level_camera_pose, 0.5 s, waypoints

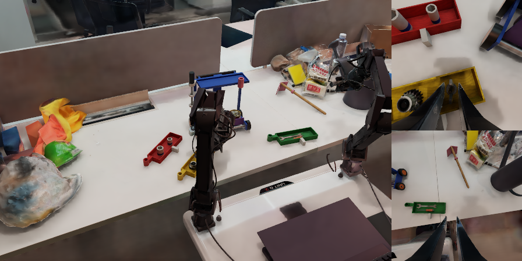R 564 704 1204, -17 82 54, 96 0 29, 17. L 27 911 1067, -40 83 38, 68 -1 73, 24. Camera 930, 0 60 80, 100 0 0
R641676551483582554596500529017 L507728517460583538568499573024

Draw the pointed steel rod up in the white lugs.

R627690541489593536597503522024 L506712517464580549576494565023
